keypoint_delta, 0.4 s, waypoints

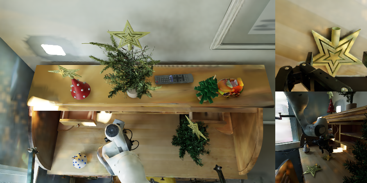R -199 1374 307, -6 99 12, -91 0 -41, 83. Camera 1413, -4 91 42, 100 4 0

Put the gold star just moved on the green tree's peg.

R499540503495499502503499506
